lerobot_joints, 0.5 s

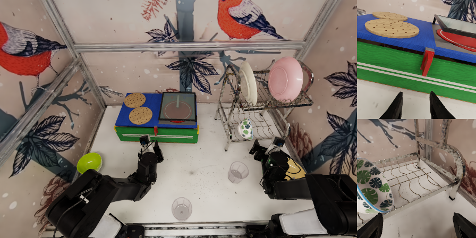R joints -2 86 11 62 18 8, 350 -365 111, 91 -33 -24, -36 -93 -7, 90. L joints -32 89 20 54 -33 -18, 360 190 127, 97 5 -23, 8 -98 16, 35. Camera -48 61 797, 64 0 -77, -1 -100 -1
{"right_j1.pos": -1.7, "right_j2.pos": 86.4, "right_j3.pos": 10.9, "right_j4.pos": 61.8, "right_j5.pos": 17.6, "right_j6.pos": 8.2, "right_grip.pos": 100, "left_j1.pos": -32.1, "left_j2.pos": 88.8, "left_j3.pos": 19.7, "left_j4.pos": 53.9, "left_j5.pos": -33.2, "left_j6.pos": -18.3, "left_grip.pos": 39}

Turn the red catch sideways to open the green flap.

{"right_j1.pos": -1.7, "right_j2.pos": 86.4, "right_j3.pos": 10.9, "right_j4.pos": 61.8, "right_j5.pos": 17.6, "right_j6.pos": 8.2, "right_grip.pos": 100, "left_j1.pos": -29.5, "left_j2.pos": 93.1, "left_j3.pos": 20.9, "left_j4.pos": 66.0, "left_j5.pos": -26.6, "left_j6.pos": -4.3, "left_grip.pos": 40}
